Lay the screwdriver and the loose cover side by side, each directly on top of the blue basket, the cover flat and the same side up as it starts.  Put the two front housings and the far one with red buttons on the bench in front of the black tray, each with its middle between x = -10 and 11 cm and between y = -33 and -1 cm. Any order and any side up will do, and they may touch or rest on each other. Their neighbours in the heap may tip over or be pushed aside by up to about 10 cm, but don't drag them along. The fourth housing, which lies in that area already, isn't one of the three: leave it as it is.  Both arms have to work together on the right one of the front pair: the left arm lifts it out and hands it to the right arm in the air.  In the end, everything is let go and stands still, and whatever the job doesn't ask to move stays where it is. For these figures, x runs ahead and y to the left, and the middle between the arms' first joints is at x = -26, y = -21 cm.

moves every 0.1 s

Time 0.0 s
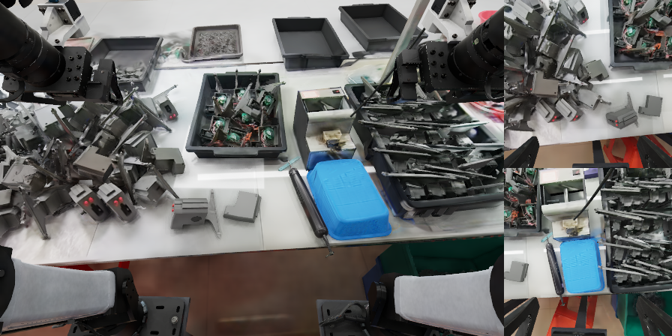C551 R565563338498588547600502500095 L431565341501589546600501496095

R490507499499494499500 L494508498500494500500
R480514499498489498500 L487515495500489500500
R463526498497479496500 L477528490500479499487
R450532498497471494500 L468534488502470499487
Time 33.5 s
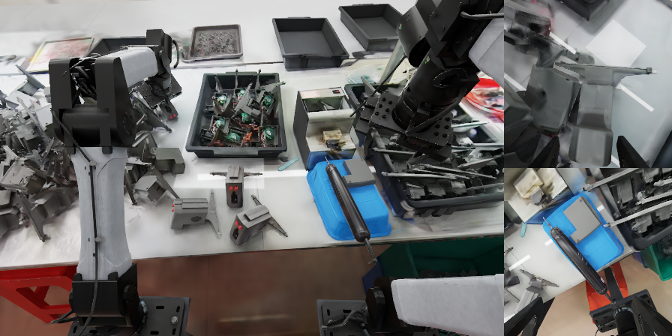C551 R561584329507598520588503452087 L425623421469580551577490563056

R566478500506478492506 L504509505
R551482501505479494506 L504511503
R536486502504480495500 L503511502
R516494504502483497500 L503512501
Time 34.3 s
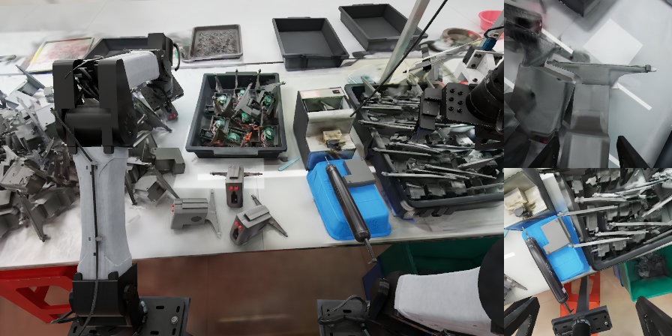C551 R579577329509596527596500470094 L426625422471580552578488562056

R500501504
R500501503
R500500503
R500500502
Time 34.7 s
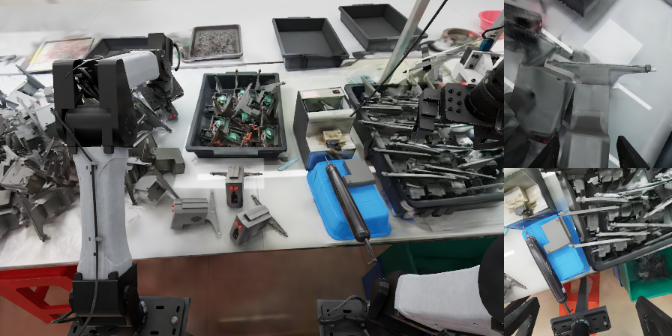C551 R579578329508596527596500472094 L426625422471580552578488562056

R500500502
hold
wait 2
L500499500500499500460
L500499500500499500460
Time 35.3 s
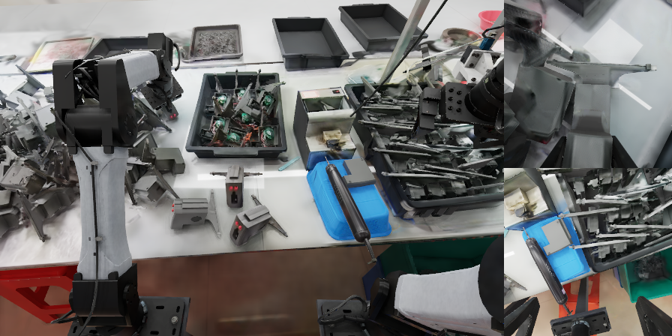C551 R579578330508596528596500472094 L426625422471580552578488562041

L500499500500499500460
L500499500500499500460
L500499500500500500460
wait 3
L499489505500499501490
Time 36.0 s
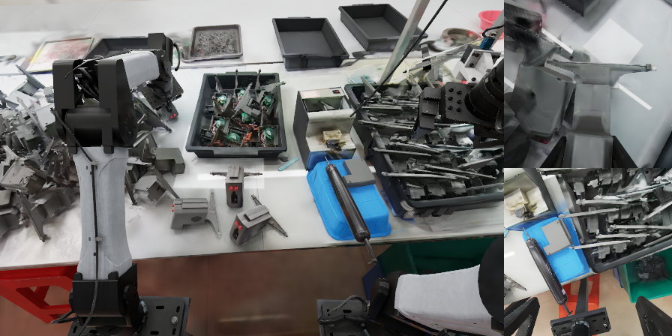C551 R580578330508596528596500472094 L426625422471580552578489562041

L499479510501499503490
L503467513503499504490
L506459511504499506490
L520456499503499507490
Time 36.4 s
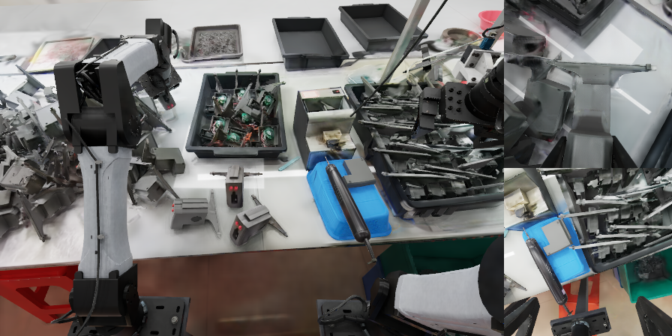C551 R580578330508596528596500472094 L425618425468579553577489563041

L535457489503499507490
L545458478502499507490
L546445474505499506490
L535426468508497506490
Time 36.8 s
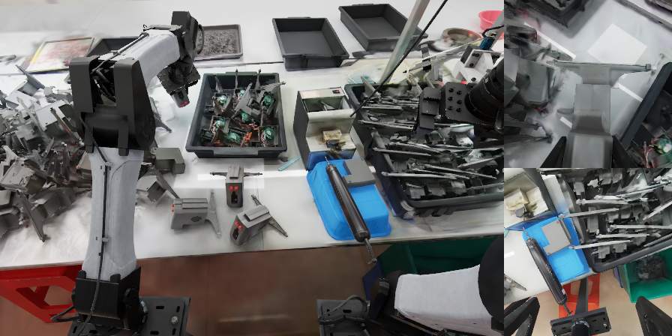C551 R579578330508596528596500472094 L441610421464577552580496560041

L524416464509496505490
L514416454507497503490
L510422446505499502490
L518439437502505501490
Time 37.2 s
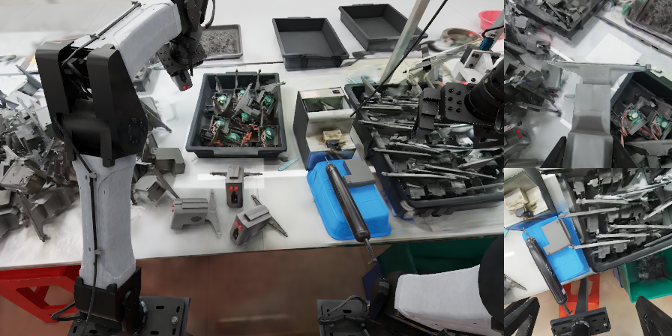C551 R579578330508596528596500472094 L448587408463573557580495560041

L527454431500510499490
L539471429498517498490
L545482432498521496490
L549488434498524495490
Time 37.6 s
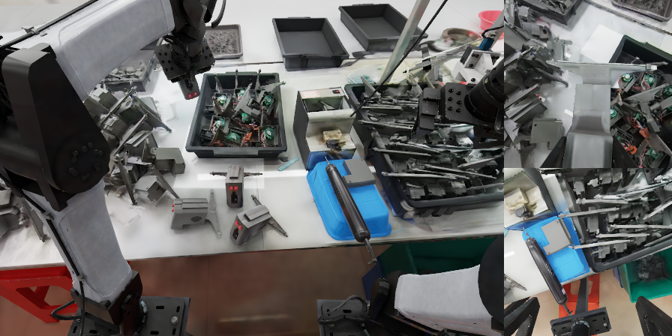C551 R579578330508596528596500472094 L460580385473577558588496546041

L551491437499526494490
L553491439500526494490
L554491440500526493490
L557497443501523493490
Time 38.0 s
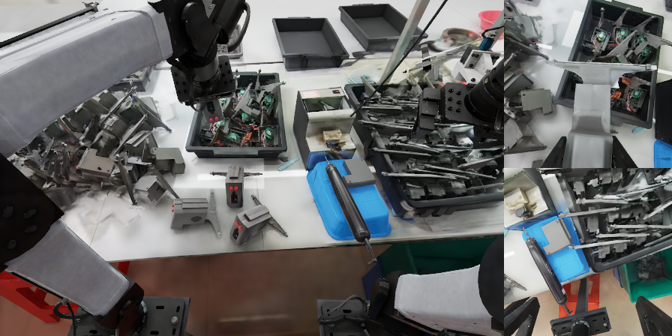C551 R579578330508596528596500472094 L476580364491580559597494522041

L559505445500521493490
L561518452500515494490
L561526461501510494490
L560533471503504494490
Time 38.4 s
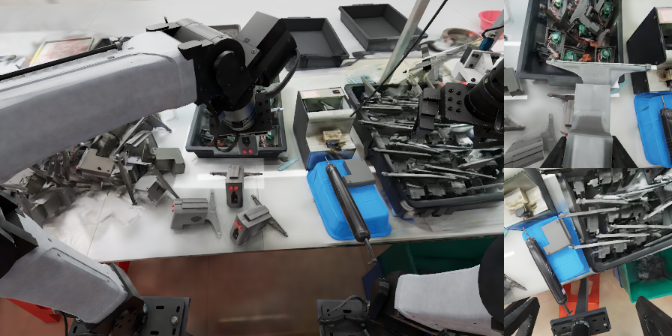C551 R579578330508596528596500472094 L497588347505582556600493501041

L559538479504499495490
L550544489504496495490
L540547493505494495490
L522547499505494495490
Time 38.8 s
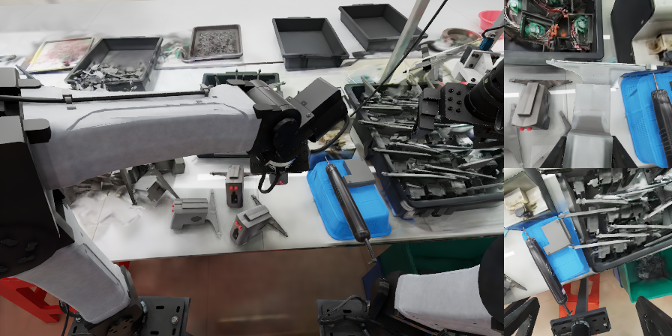C551 R579578330508596528596500472094 L512605340505583555600494500041

L513547504506495495490
L508541506506496494490
L508535507506497494490
L509526507506498494490
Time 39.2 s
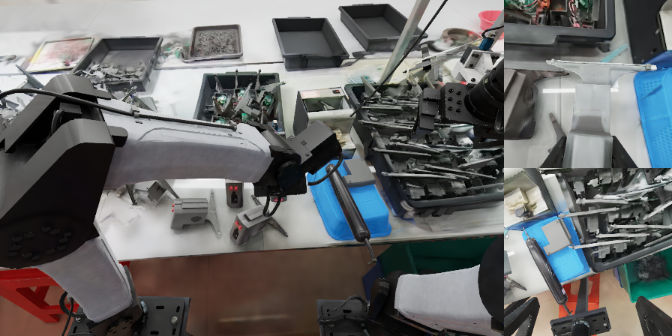C551 R579578330508596528596500472094 L512621340504583555600494503041

L509521507506499494490
L507512505505499495490
L505504504504499496490
L503501502503499498490
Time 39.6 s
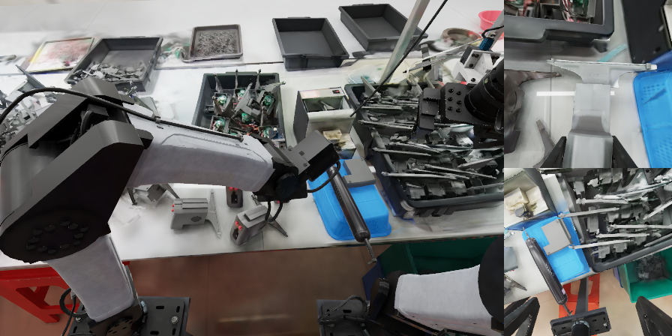C551 R579578330508596528596500472094 L514625341507581558599490503041

hold
hold
hold
hold
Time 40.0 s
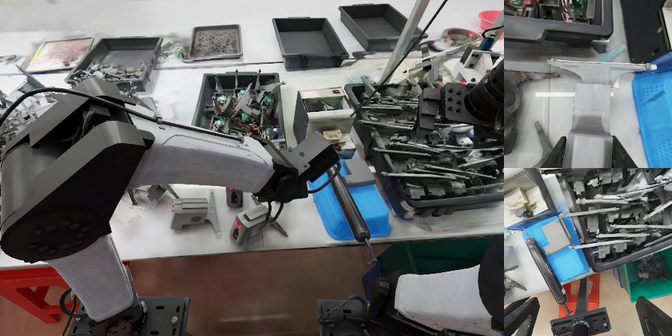C551 R579578330508596528596500472094 L514625341507581559599489503041

hold
hold
hold
hold
